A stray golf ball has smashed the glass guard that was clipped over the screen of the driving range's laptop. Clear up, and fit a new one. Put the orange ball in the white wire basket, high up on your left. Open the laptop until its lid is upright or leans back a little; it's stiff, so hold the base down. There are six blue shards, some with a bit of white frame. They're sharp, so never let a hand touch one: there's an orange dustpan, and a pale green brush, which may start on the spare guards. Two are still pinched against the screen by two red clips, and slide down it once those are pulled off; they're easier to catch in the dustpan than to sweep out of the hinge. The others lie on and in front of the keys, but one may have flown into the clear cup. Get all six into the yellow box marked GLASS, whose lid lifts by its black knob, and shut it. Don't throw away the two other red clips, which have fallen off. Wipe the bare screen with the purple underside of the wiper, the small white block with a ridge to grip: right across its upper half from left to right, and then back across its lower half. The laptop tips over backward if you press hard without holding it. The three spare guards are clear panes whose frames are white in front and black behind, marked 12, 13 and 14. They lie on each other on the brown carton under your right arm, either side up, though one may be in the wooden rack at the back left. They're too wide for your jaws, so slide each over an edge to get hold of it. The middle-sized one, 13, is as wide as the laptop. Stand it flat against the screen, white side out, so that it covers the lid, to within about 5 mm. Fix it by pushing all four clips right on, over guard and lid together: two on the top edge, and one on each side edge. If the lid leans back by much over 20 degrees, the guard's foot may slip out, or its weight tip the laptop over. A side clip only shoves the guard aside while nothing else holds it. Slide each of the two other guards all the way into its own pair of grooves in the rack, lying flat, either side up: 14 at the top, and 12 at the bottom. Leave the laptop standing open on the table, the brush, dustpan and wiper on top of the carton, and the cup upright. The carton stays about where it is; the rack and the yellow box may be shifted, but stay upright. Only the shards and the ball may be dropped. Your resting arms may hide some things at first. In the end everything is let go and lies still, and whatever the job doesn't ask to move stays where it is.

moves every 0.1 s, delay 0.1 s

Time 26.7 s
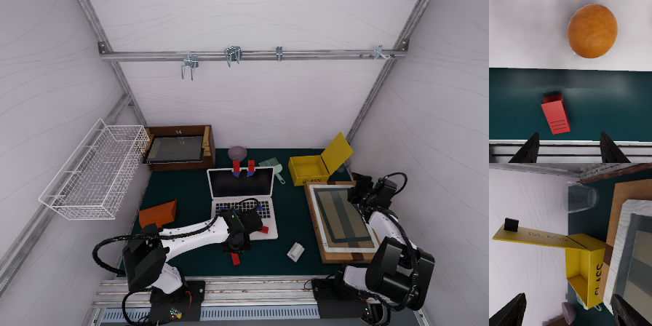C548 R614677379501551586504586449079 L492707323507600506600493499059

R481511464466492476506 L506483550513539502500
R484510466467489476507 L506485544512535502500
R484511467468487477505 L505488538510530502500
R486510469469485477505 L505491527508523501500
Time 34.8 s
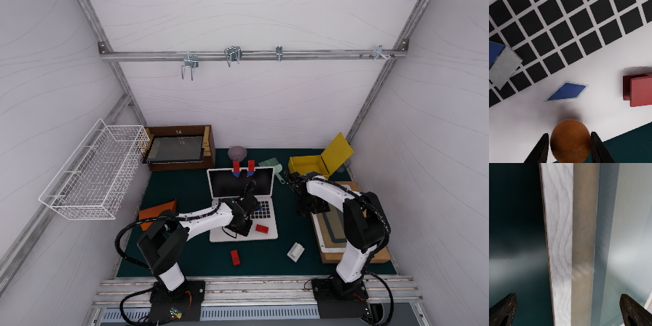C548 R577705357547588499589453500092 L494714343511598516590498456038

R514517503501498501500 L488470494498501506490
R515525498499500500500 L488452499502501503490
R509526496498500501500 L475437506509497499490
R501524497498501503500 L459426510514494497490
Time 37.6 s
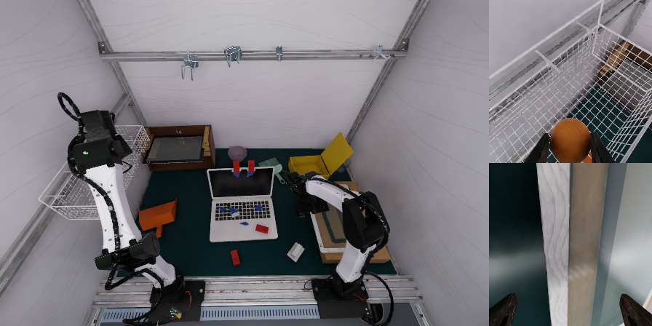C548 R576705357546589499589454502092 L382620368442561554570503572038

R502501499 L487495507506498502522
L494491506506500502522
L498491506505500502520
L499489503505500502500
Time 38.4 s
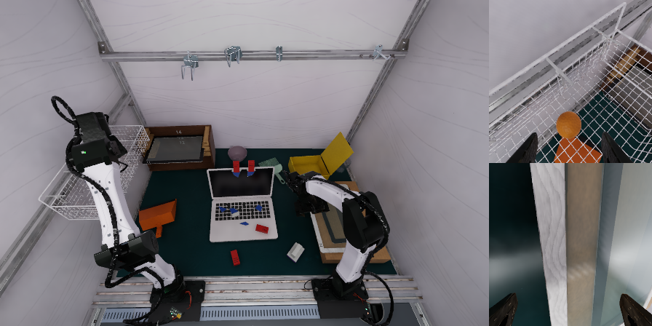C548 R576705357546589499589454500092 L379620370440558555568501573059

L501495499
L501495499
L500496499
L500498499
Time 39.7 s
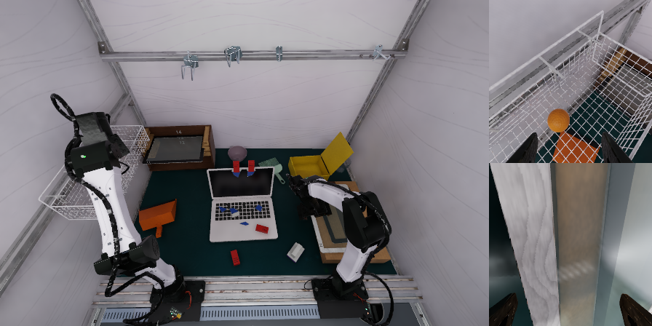C548 R580711355547588497588453500092 L388613367445554564577501564059

R492516503499499505500 L559476523508534517500
R490518501498499506500 L560485530509535518500
R487520499497500507500 L556501529509532519500
R483524497496500509500 L553506527512530520500
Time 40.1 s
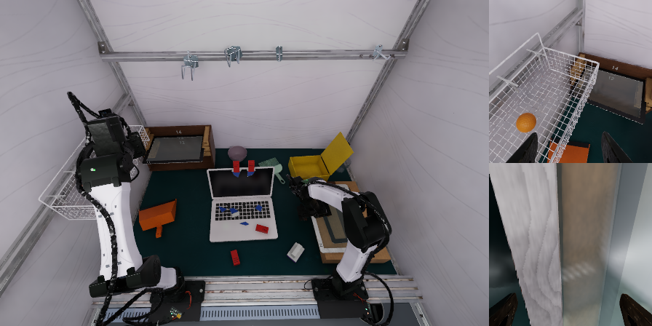C548 R580712355547588498588453500092 L406610373463542583593510536059

R480525498496500510500 L545519522513525520500
R476526500497501512500 L539525518514522520500
R473525502497501513500 L530538511513518519495
R469525504498502515500 L523546506513515518495
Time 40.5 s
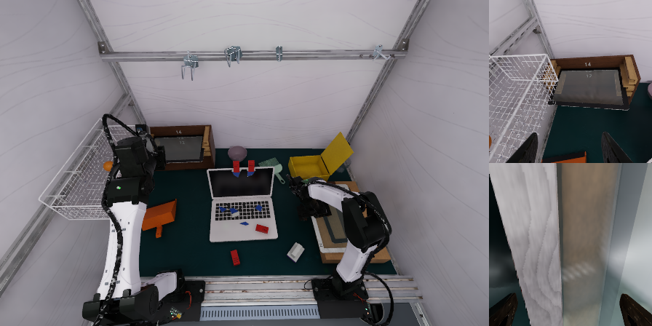C548 R580712355547588498588453500092 L419626377478534591596524514057

R466524503498501513500 L514557496509511515500
R464523501497500511500 L508563489507508513500
R471520499496500509500 L501564481503506509500
R478517497495501509500 L496567475499504505500
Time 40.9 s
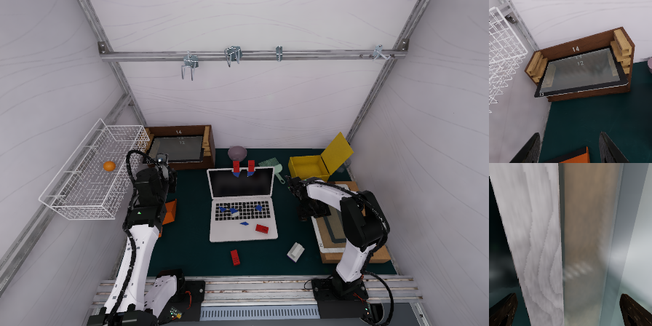C548 R579712355550587498587450501092 L421653372483533593594534506055

R482509498496502509500 L490565470495500499500
R485502499497501508500 L487567466491498494500
R487494501498501506500 L486567466489496489500
R492486502499501504500 L485570466487495485500
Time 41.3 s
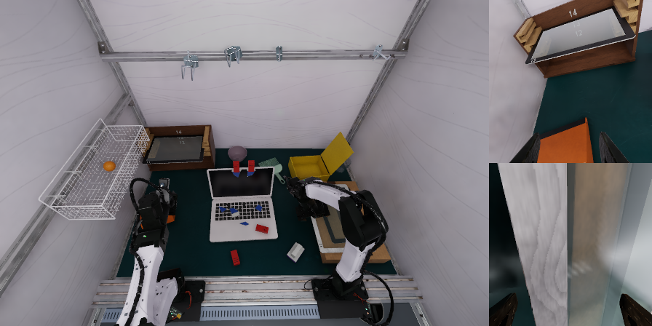C548 R578712354548588496588452501092 L415674361479540589595531509055

R494481505502500502500 L483572467485492479500
R496477507503500501500 L480572467484489475500
R496482506503500501500 L480564470487487475500
R496486505503500501500 L481560473488487476500
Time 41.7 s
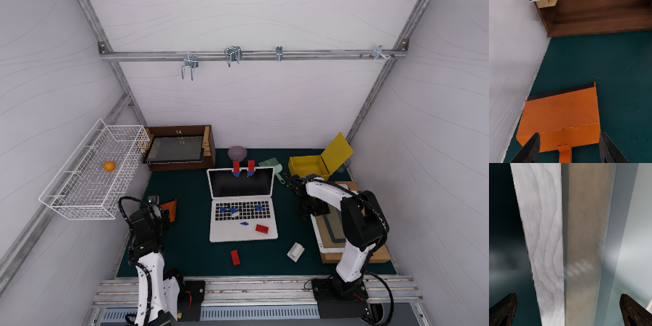C548 R578707356547588497588453501092 L404693350474556579597515521055

R497492503 L490548479491491481500
R497494503 L496535485494494485500
R497494504 L503520492498498491500
R497494504 L505510497500500495500
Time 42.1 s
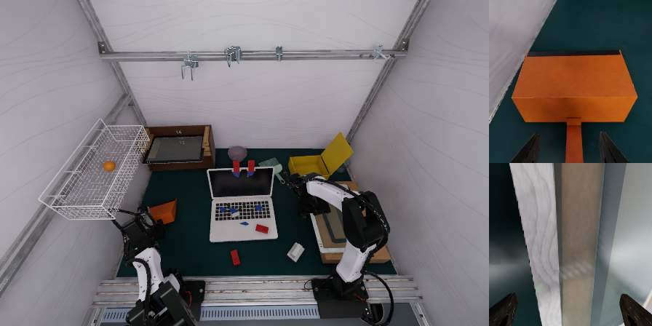C548 R578707355547588496588453501092 L399706344475567570595502532055

R497495504 L506507499500501497500
R497496504 L506506499500502497500
R498498502 L506507499
L506507499
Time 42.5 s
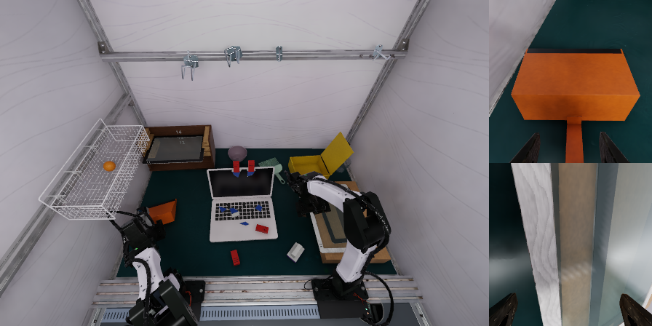C548 R577705356547588498588453499092 L400706344477567570595500532055

L505506499
L503504499
L501502500
hold
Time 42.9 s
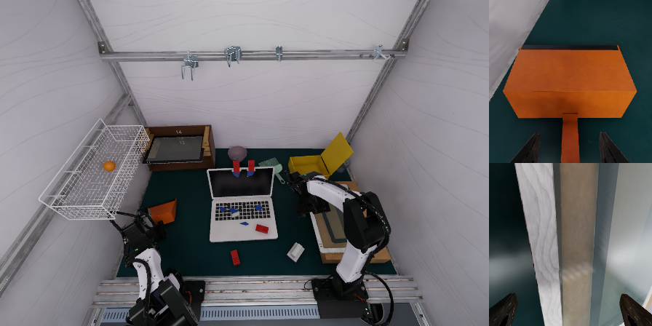C548 R577705356547588498588453500092 L401707344479567571595498530055

hold
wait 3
R503508502501499501500
R506515504502498501500
R505523501500499502500
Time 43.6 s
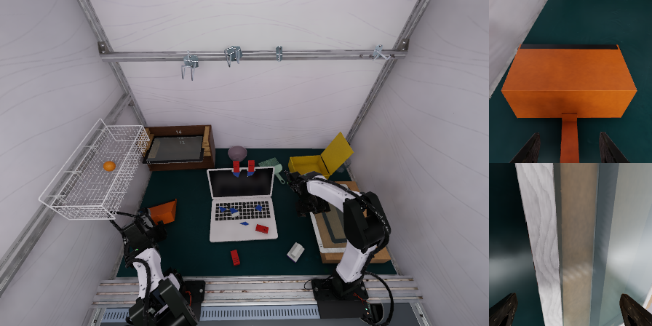C548 R577706357546589500589454499092 L401708344479568571595498530055

R503527497498499502500
R500525497497500503500
R498524496496500504500
R495525495495500505500
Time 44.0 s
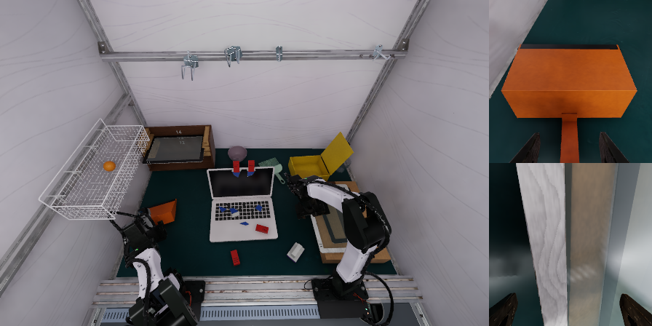C548 R577710356545589501589455500092 L401708344479568571595498530055

R493527492493500506500
R490528491493501507500
R488529491493501508500
R483528495494501509500
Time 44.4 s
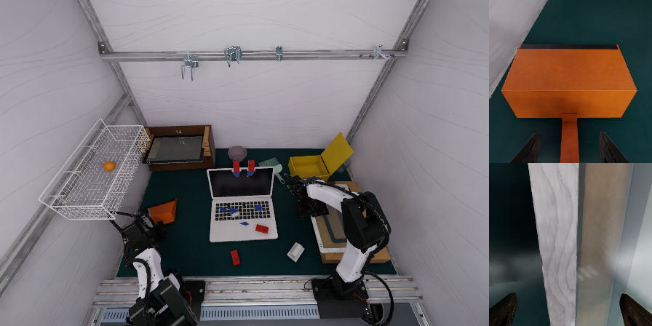C548 R577711356544590501590456500092 L401708344479568571595498530055

R479526498495502511500
R477525496494501509500
R476525494494500508500
R482522493494501506500
R489519491493502505500
R493511492494503505500
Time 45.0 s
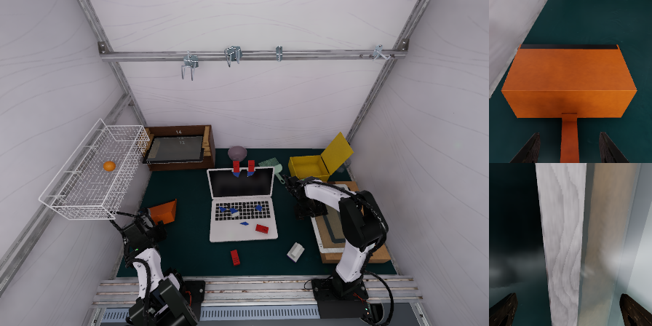C548 R576712356547588500588453501092 L401708344479568571595498530055

R496504494495503503500
R498496495496502502500
R502488496497502500500
R504484499499501499500
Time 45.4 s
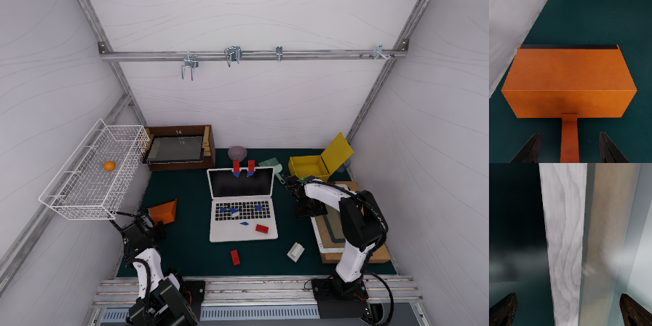C548 R576710356546589499589454501092 L401708344479568571595498530055

R504481501501501499500
R504485501
R504491500
R504497499
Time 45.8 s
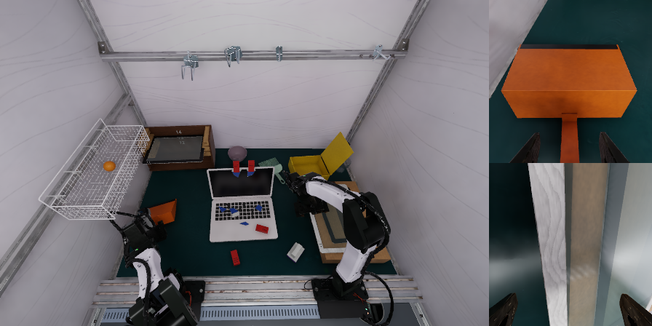C548 R576705357546589500589454500092 L401708344479568571595498530055

R504500499
R503500500
R502500500
hold
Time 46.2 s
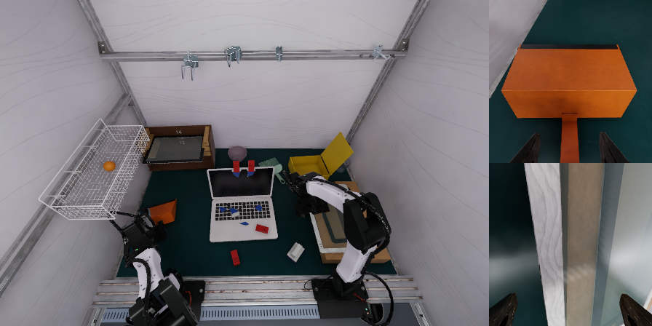C548 R576705356546589499589454500092 L401708344479568571595498530055

R504506503 L496500503502499503500
R508512506501499501500 L492500505504498506500
R508520503 L495513503503498505500
R507528498498498500500 L499523501501499503500
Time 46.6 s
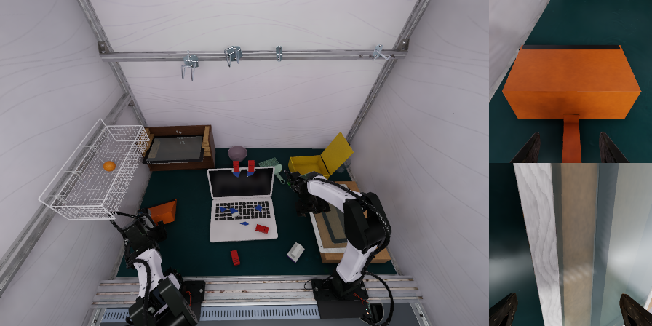C548 R578706357546589500589454498092 L400709344476566571595500531055

R501527495497498501500 L500523500500499501500
R496523497497498503500 L500516501
R493523496496499504500 L499507503502500501500
R491526493494499505500 L499503503502500501500
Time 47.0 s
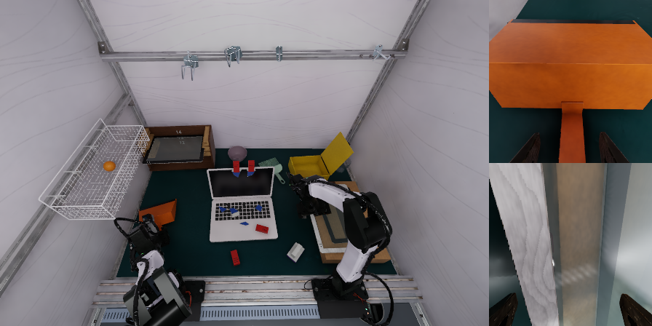C548 R579710357545589500589455498092 L401718342477569569595500532055

R489527490493499506500 L499501503
R487527489493499507500 L500500503
R482527493494500509500 L501499503
R478527495495500510500 L501499502
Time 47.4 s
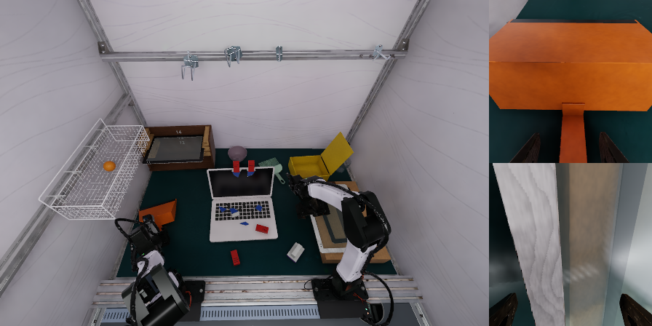C548 R578711357545589500589455498092 L401719342476568569595500532055

R474526496495500512500
R471526497496501513500
R466525495495502513500
R461525493495502513500
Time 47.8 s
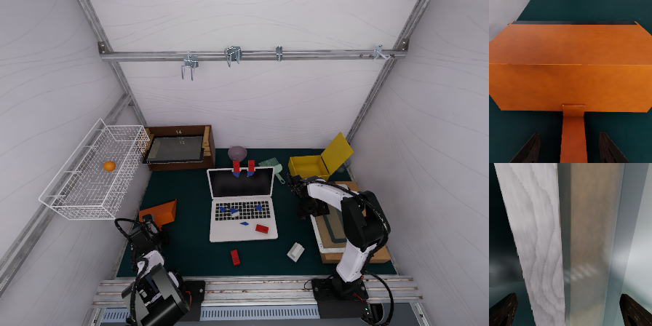C548 R578712357546589499589454498092 L401719342476568569595500532055

R457525494495500511500
R456524495496499510500
R469521494495500508500
R481518493494502507500
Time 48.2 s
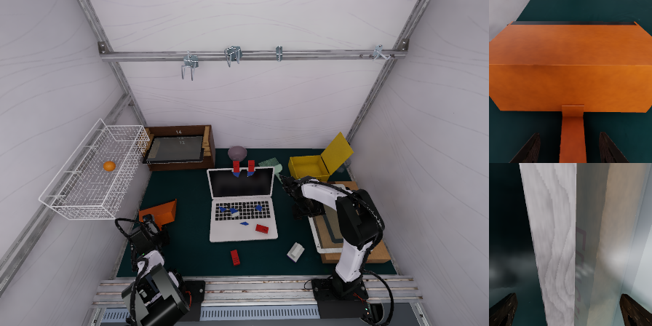C548 R573712356548588499588452501092 L401719343476568570595500532055

R489510494495503506500
R492503495496502505500
R492503495496502505500
R496499495497501503500
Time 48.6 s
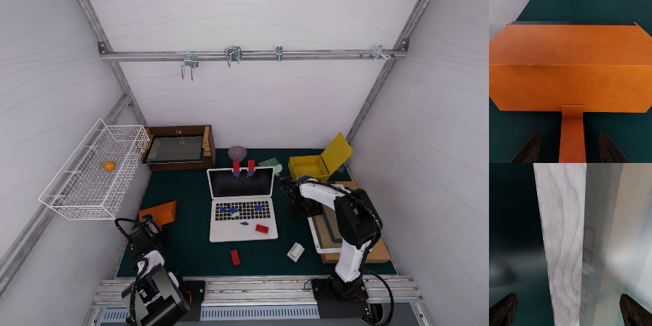C548 R572712356546589498589454500092 L401719343476568570595500532055

R499494496497501501500
R501491497498500499500
R501491497
R502492497
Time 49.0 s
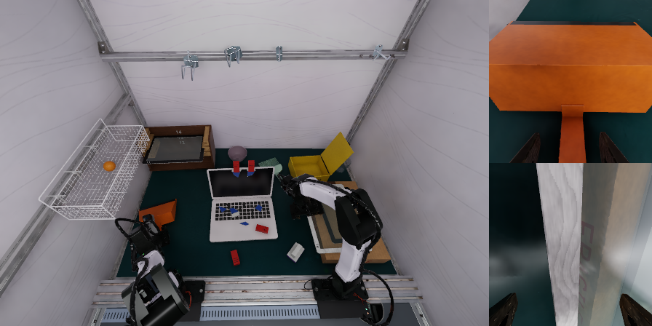C548 R571710356546589497589454501092 L401719343476568570595500532055

R503491499500500499500
R502489501502500500500
R501488502
R501489502502500500500
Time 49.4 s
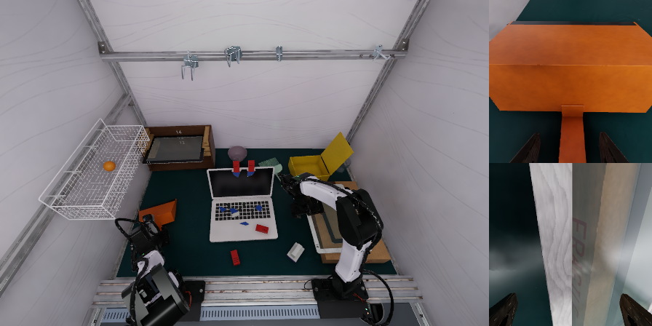C548 R572707356546589497589454500092 L401719343476568570595500532055

R501492501
R501496500
R501498499
R500498499
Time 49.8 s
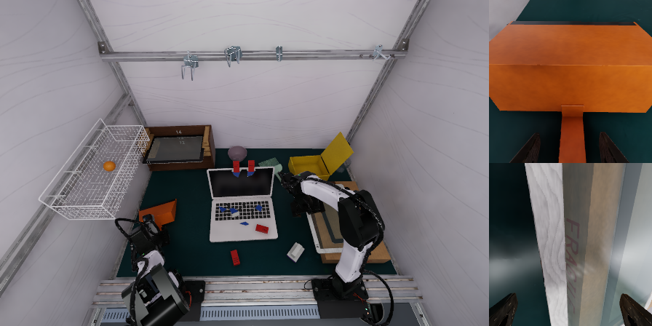C548 R572706356546589498589454500092 L401719343476568570595500532055

hold
hold
hold
hold
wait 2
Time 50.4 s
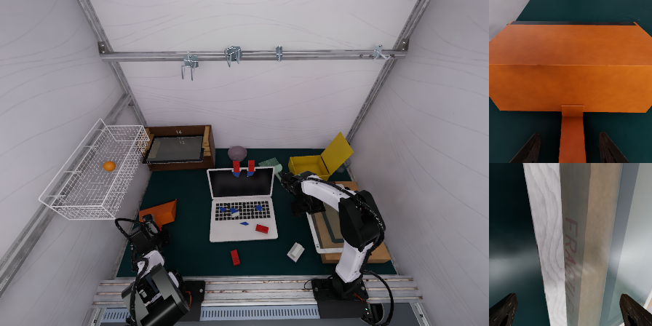C548 R572705356546589498589454500092 L401719343476568570595500532054

hold
R502493496498499499500 L500500500500500499460
R504485492495498498500 L500500500500500500460
R505472495496495499500 L500500500500500500464
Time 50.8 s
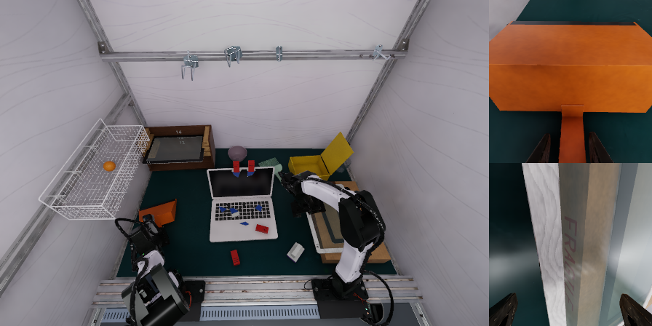C548 R572704356547588497588453500092 L401719343476568570595500532022

R505464500498492500500 L500500500500500500478
R524461502498493501500 L500500500500500500479
R545462501497494502500 L500500500500500500479
R563465499496496501500
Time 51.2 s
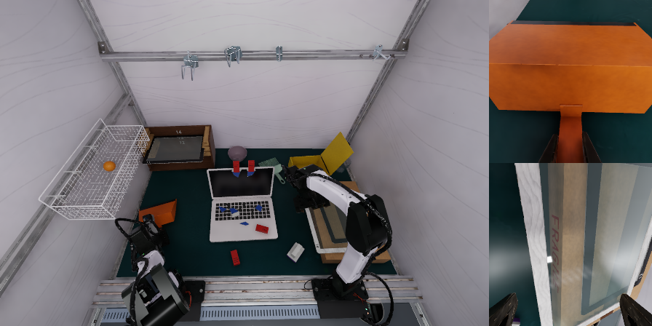C548 R578692357545590500590455502092 L401719343476568570595500532022

R568466498496495501500
R565467500497494500500
R563467503497493500500
R564470503496493499500
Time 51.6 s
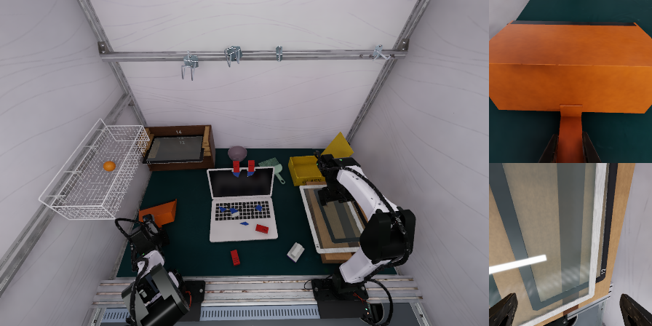C548 R601680357544590499590456498092 L401719343476568570595500532022

R565471504496494498500
R558476502497494498500
R551480503497495498500
R535490503496495499500
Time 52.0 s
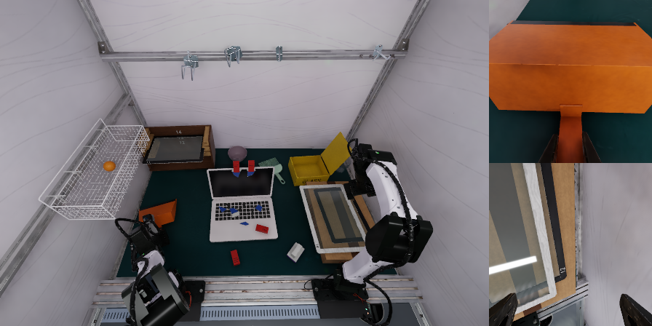C548 R623668355546589499589454494092 L401719343476568570595500532022

R523497506497496499500
R511505507496495500500
R505508507496496501500
R502509509497497501500
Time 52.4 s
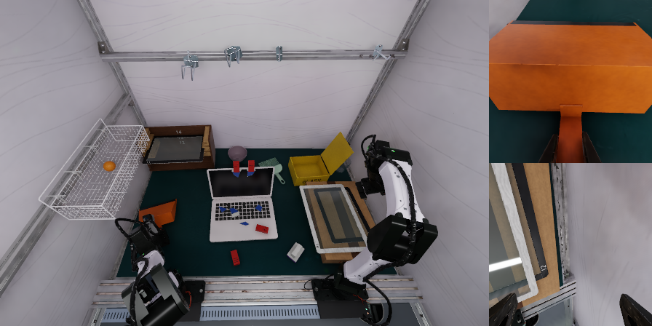C548 R628666354547588498588453497092 L401719343476568570595500532022

R501509509498497501500
R501509509498498501500
R502509508
R501508508
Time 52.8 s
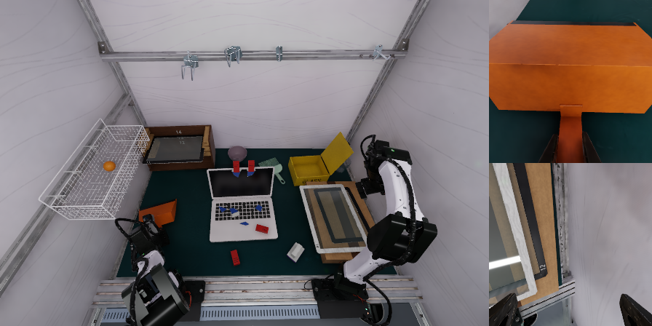C548 R628667355547588497588453499092 L401719343476568570595500532022

R501504506
R500500505
R500499503
hold
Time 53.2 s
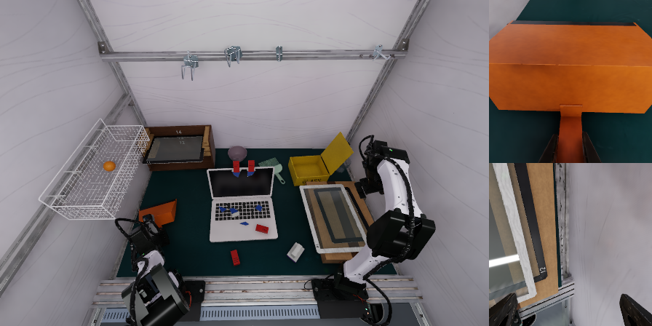C548 R629668356547588497588453500092 L401719343476568570595500532022

hold
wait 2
L504498495497499497490
L508495491493498494490
L508481493494498496490
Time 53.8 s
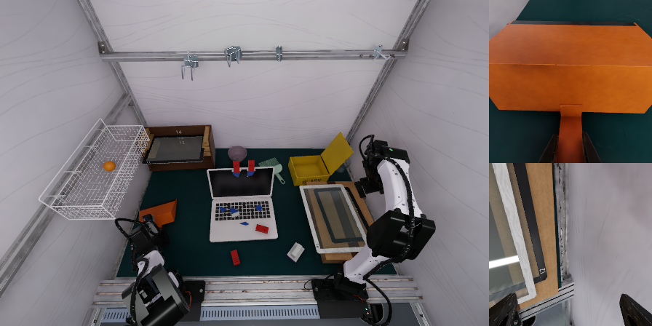C548 R629668357547588497588453500092 L402718342477569569595499532022

L505467496495498499490
L504461499496500505490
L503459501496503510490
L508466501493508513490
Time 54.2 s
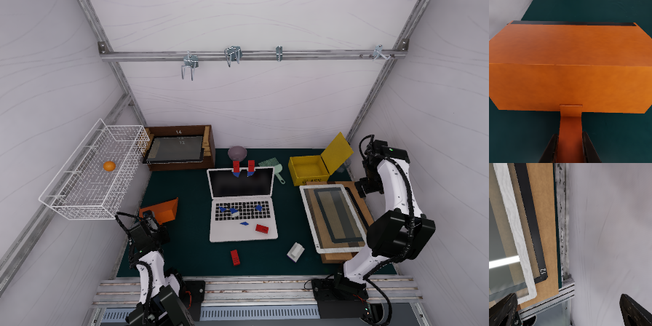C548 R628668357547588497588453500092 L405708342477570568595502530022

L511473499491511515490
L513475499489514518490
L512474499489515520490
L508469500489515521490
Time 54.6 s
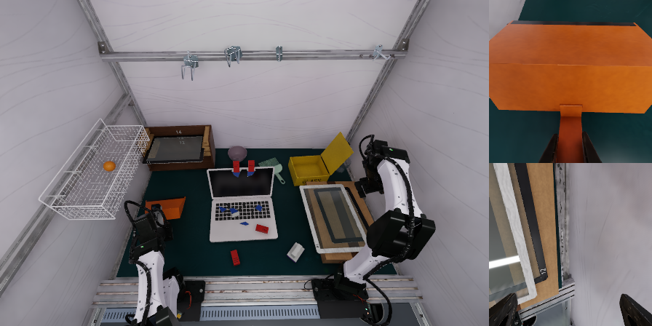C548 R628668357547588497588453500092 L412703343479574564598517513022

L504466500490515521490
L501463500490515522490
L500463500489515522490
L499463500488515522490
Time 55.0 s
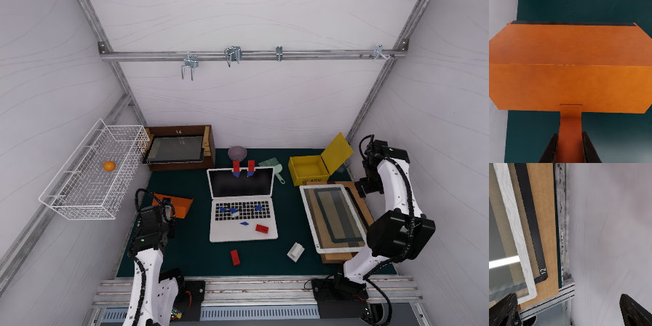C548 R628668357547588497588453500092 L416693344477576561594534492022

L498464499487514522490
L496464498487513522490
L495464498487513522490
L493465498487513522490
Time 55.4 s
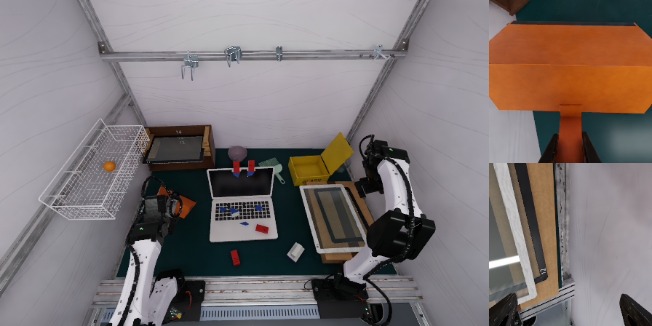C548 R628668357547588497588453500092 L418684345473579555583548471022

L492466498487513522490
L491467498486513522490
L491468499486513522490
L491471499486512522490
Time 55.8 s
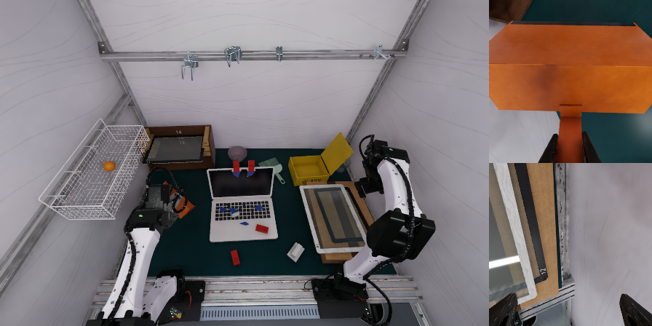C548 R628668357547588497588453500092 L418676347467581549567556452022

L491473499486512522490
L491475499486513522490
L491476500486513522490
L491478500486513522490
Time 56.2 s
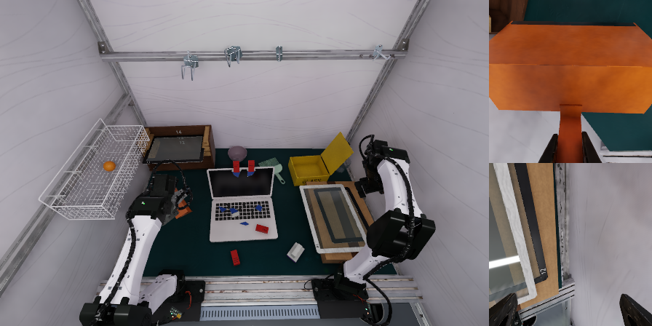C548 R628668357547588497588453500092 L418670348459581543549559435022

L492480501485513521490
L492482501485513521490
L492483501485513521490
L493484502485514521490
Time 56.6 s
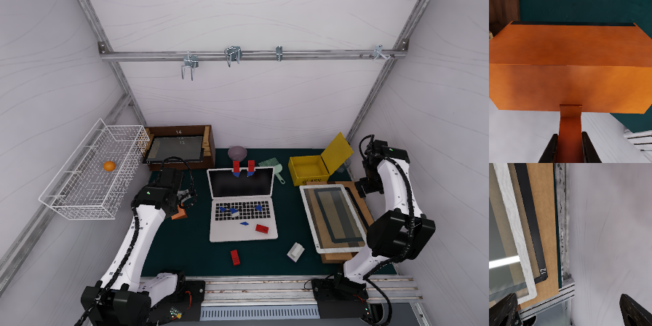C548 R628668357547588497589453500092 L418668350452579538528555421022

L493485502485514521490
L493487503485514521490
L493488503485514521490
L493490504484514520490
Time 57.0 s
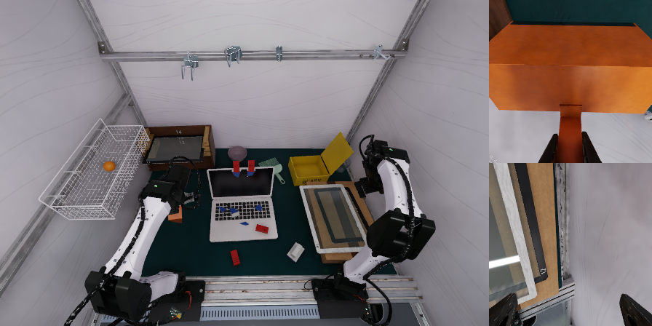C548 R628668357547588497589453500092 L419668352446577534506544411022

L494490505484514520490
L494495506484514520490
L494499507484514520490
L493503508483513519490
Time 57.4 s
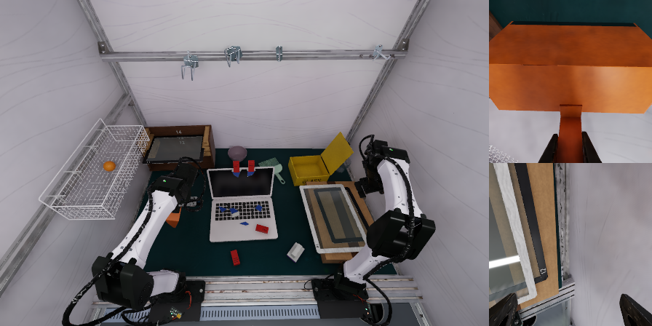C548 R628668357546588497589453500092 L420669355440574531487529405022

L493506509483513519490
L493509507484511517490
L493509504487508515490
L492506502489506513490
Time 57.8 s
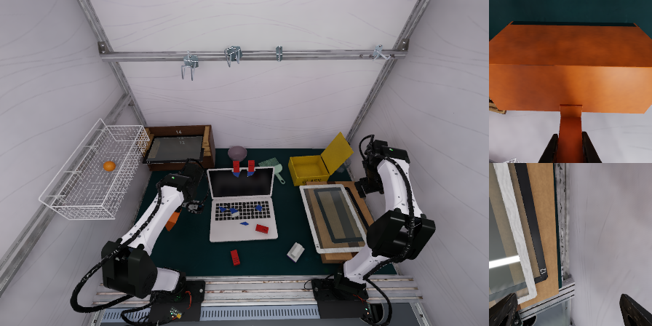C548 R628668357547588497589453500092 L421674358436571528473513405022

L492504501491504512490
L492502500492503511490
L492499499494502510490
L492500498494502509490
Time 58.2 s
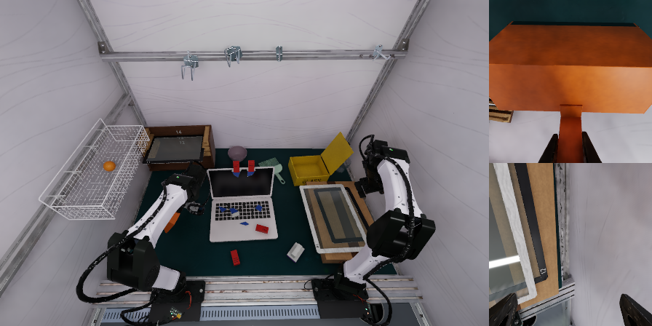C548 R628668357547588497589453500092 L421677360433570526470506405022

L492501497494502509490
L492502497493501509490
L492500496494501508490
L492497496495501508490
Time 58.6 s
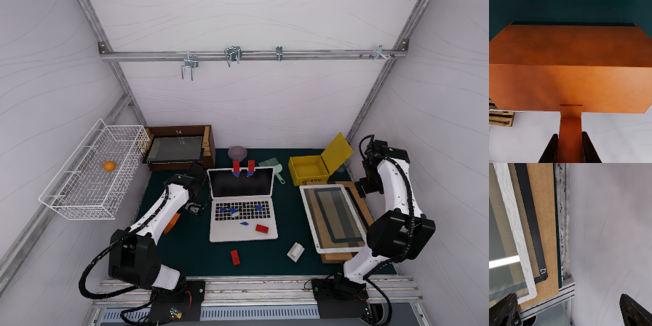C548 R628668357547588497589453500092 L421680360432570524468502405022

L492494496497501507490
L492494496497500507490
L492494495497500507490
L492494495497500507490
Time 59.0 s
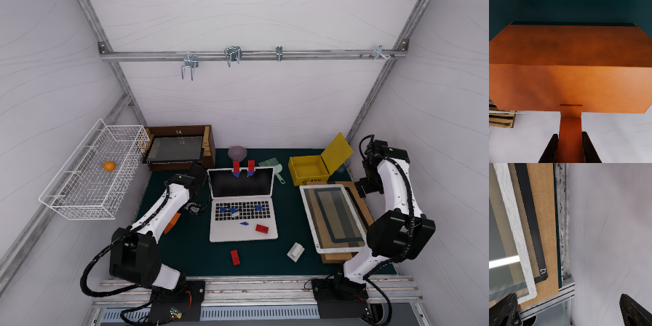C548 R628668357547588497589453500092 L421680360432569525468503405022

L493495495497500506490
L495496495497500505490
L497498496497500503490
L499499498
